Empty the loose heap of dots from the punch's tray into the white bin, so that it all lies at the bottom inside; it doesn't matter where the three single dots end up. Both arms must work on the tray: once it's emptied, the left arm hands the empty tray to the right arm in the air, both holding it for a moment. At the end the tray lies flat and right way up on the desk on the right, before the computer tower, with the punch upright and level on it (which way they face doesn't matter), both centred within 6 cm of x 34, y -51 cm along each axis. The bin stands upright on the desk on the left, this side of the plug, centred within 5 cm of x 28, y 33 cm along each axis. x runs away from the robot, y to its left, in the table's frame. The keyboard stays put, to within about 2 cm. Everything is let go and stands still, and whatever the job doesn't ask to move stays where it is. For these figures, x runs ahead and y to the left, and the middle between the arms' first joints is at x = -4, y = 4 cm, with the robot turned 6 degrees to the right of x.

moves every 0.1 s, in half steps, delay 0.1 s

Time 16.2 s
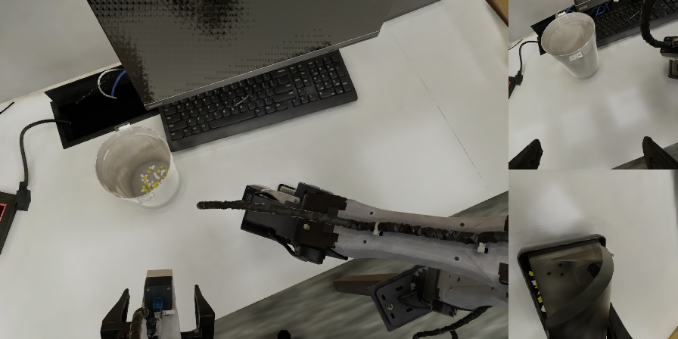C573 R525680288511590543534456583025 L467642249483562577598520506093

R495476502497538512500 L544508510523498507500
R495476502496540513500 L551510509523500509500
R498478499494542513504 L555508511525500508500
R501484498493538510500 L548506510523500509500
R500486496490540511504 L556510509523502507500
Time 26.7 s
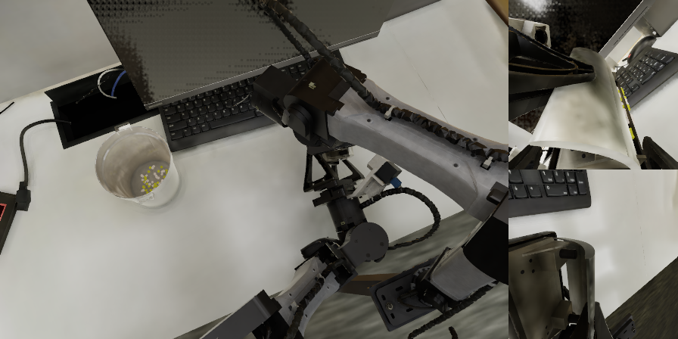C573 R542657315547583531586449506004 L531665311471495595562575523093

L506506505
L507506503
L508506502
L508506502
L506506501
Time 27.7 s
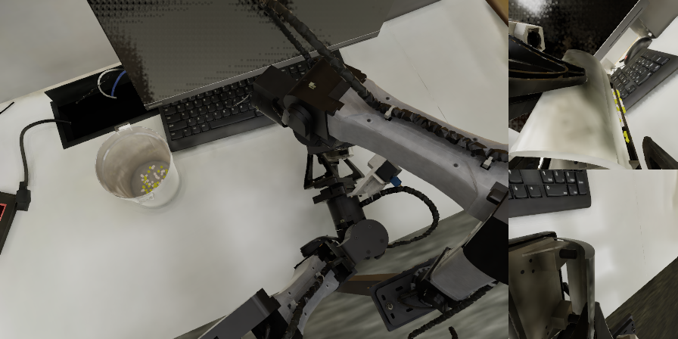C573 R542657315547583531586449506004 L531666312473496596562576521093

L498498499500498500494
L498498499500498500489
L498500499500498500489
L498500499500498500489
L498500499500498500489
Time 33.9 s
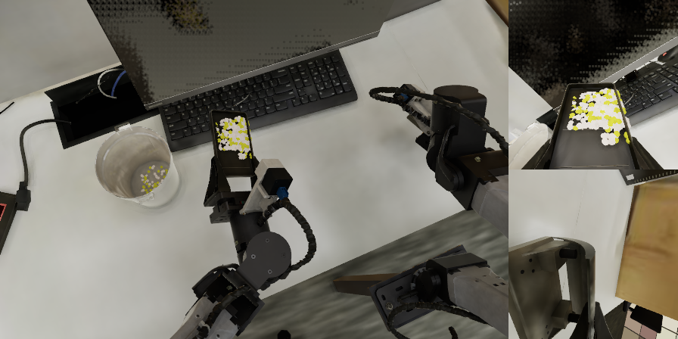C573 R598665327544559567543420542004 L487645300478509597587546515068

R525466563539448488500 L422460487497504479500
R526462566540444486500 L420464486496504476500
R522460561540446486500 L429470486497504479500
R524464560540442481500 L425478484496506476500
R529462560543438479500 L423486485496506476500
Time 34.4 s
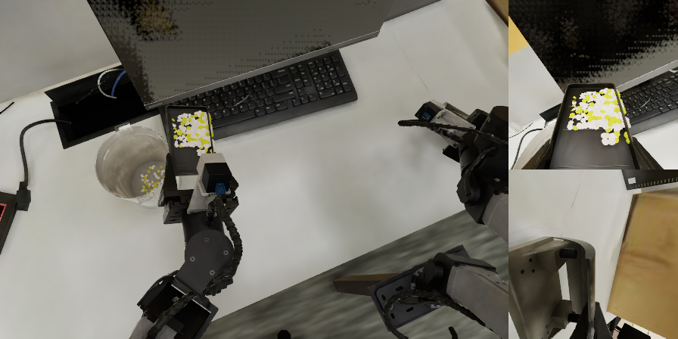C573 R610671329534554577530416545004 L471638299480512597593534515068

R522456557543444481500 L434494484494506480500
R512456554542446478500 L434494486495506478500
R500454555543448479500 L434496484496508476500
R495456548540454481500 L441498485497506479500
R491468538534466485500 L437496483498506477500
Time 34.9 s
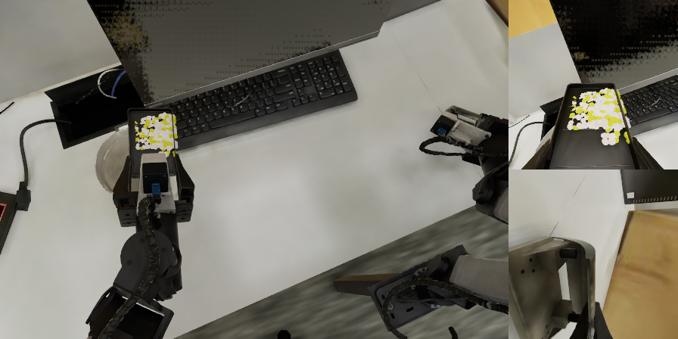C573 R618677332521547586517412544004 L455638297482518597597521514068

R482472533530472488500 L443494484498508477500
R479482530527478491500 L443496484499508479500
R482484524525482494500 L450492485501506480500
R484488519520484496500 L467494486500508482500
R484492515515486496500 L474496485498508486500
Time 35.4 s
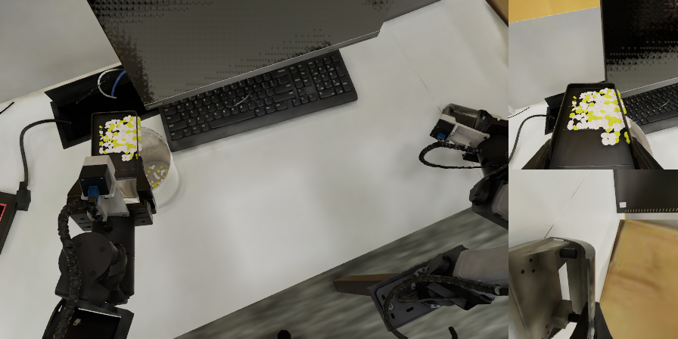C573 R618678335517538591510408537004 L444638296487520597599509512068

R483496512512486497500 L477494487499506488500
R484498510512488499500 L480494486500504491500
R483500507509488500500 L484494488502504492500
R484502506506488501500 L482492487502502492500
R484502506506488501500 L482490487502502492500
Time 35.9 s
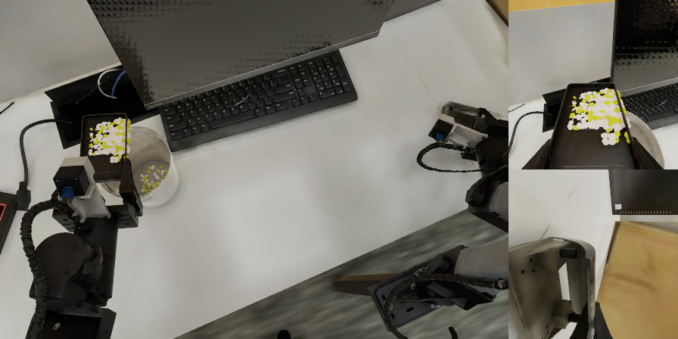C573 R618678336517535592508406534004 L440639295491522597600503509068

R484506506505488503500 L480486486502500492500
R484506506504488502500 L484488488
R483506503504490502500 L490488489
R483506503504490502500 L494490490
R483506503504490502500 L494490488
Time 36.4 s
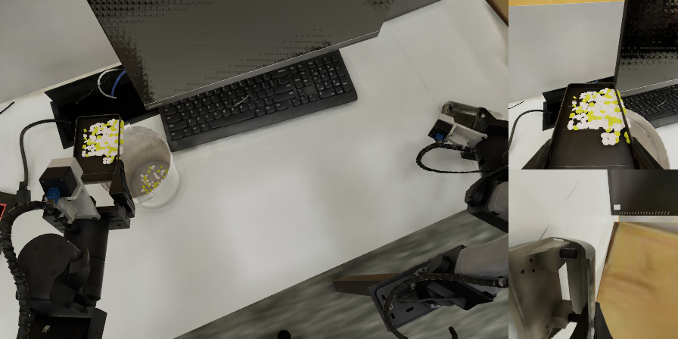C573 R618678336517534593508406533004 L438639295492523597600500508068

R483506503503490504500 L494488490
R484504501501490503500 L492488489
R484504501501490503500 L493490492
R486504502501490503500 L496494494
R488504501501492503500
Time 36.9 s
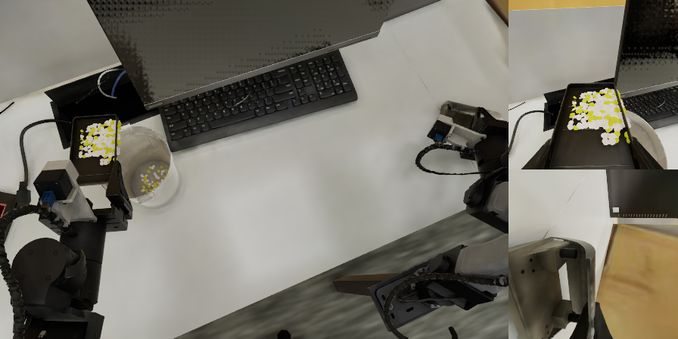C573 R617678336514533593507406532004 L437637294492522597600500509068

R494504499
R496504498
R498504499
hold
hold
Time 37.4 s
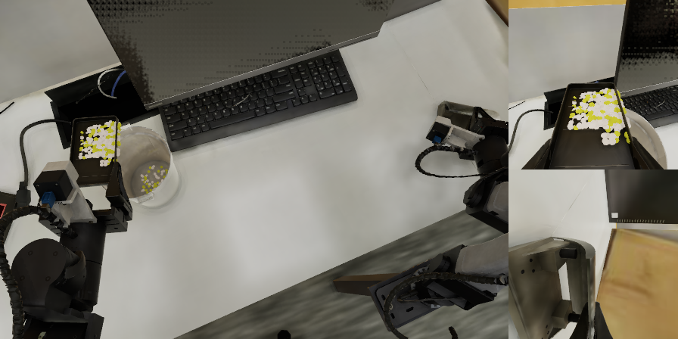C573 R616678337512532594507405532004 L437638294492522597600500509068

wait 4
R501502498497502501537 L501500489499504515500
R501502498497502501537 L502500477499508530500
R502496501500502500522 L501500479495516571500
R506486505506502496500 L503500488491524607500
R507482503506502496500 L503502499488528632500
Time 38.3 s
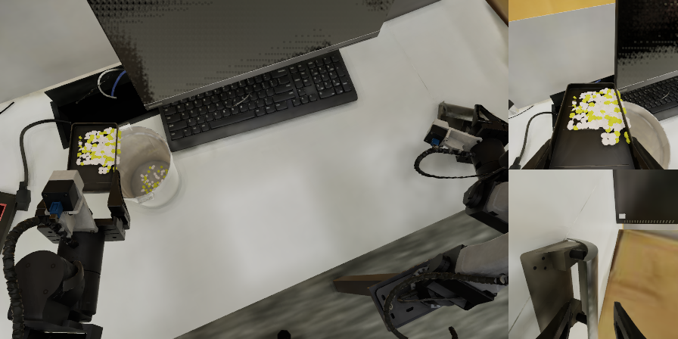C573 R615681336511536593509407535040 L437637291492521597597523503068

R506480501507502495500 L502506501485530646500
R503478490506502496500 L499506502485532652500
R501474479506502496500 L499506502486532655500
R502464468507502495500 L499504502485532657500
R501460461507500495500 L501504503486534658500
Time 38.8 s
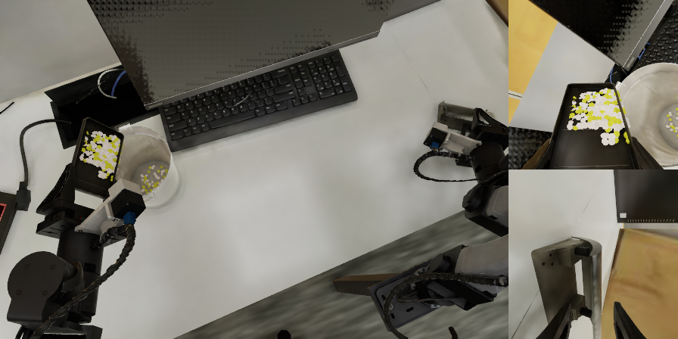C573 R615680332512536592510407535040 L437637291493522597544588484068

R498456463503504499500 L499504502487530647500
R494458466498508504500 L499502502489530639500
R494450480491516514500 L501502503489524610500
R499456484482526523500 L501502503492518585500
R498464486476534531500 L501502503495512553500
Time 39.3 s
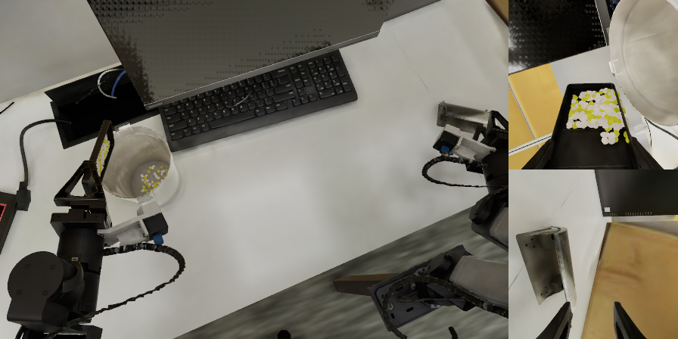C573 R615667327517533593513406531040 L437637291493522597469592477068

R498470486472538535500 L501502503496506531500
R479492474467542537500 L501502503501496479500
R461506466467546537500 L501502503506486432500
R442512459467546535500 L499502502509476393500
R444510455469550532500 L501502503510472372500
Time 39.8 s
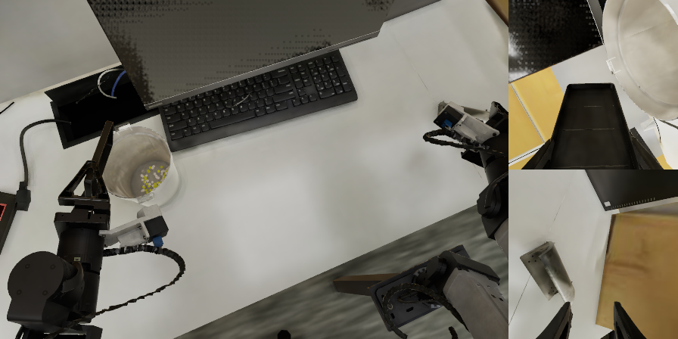C573 R605661325523550584537416540040 L437637291493522597482596477068

R449500453474554527500 L501502503512470359500
R451492454479558525500 L499502502513468353500
R453486455482558524500 L499502502512468350500
R455484456482560524500 L499502502513468349500
R455484456482560524500 L521502503508478386500
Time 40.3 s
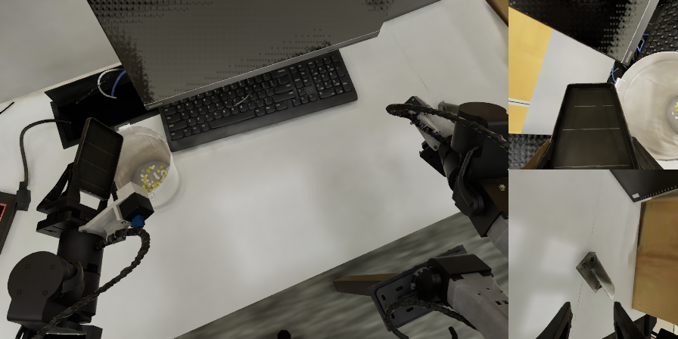C573 R588662320529568567560432543040 L437637291493522597563576488068

R450484456482558523500 L544502506503488424500
R456484457486552520500 L569502509500498453500
R465484461490548517500 L582502510500502467500
R470482466491544514500 L583500516499500475500
R485482475496534509500 L552496516500496482500
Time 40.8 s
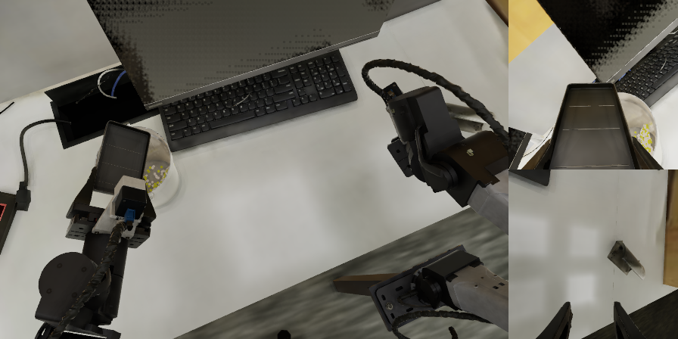C573 R575661314533580550579448533040 L451639290500523597586550488068

R479480479496530509500 L551496518502496483500
R473480478496530509500 L557502516502498483500
R456478481494528513500 L570506516500500482500
R450480480493528514500 L580514514502502481500
R451482477492528516500 L573516515506500478500
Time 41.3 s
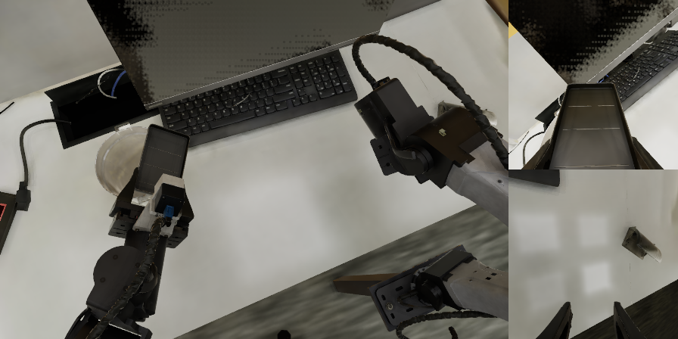C573 R566660311533585541587456522040 L465643291506527596589542483068

R453484473490528517500 L569526513508500479500
R470486479492522512500 L545514513508498484500
R468486478492522512500 L546516511508498484500
R462484477492522512500 L551524509507498481500
R450482478491522514500 L568542506505502480500
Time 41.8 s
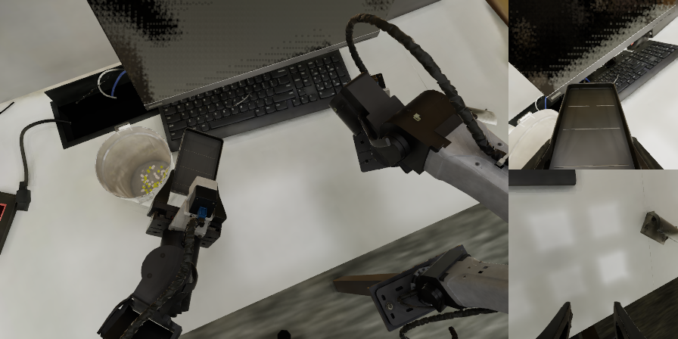C573 R558659308529590531593466511040 L476649292510525596592534481068

R464484483493518510500 L551534505503502484500
R467486480493520510500 L547530505506500483500
R465486476490520511500 L551528505507500481500
R451484477489522513500 L567542503505502480500
R464484483491516509500 L552532503502502486500
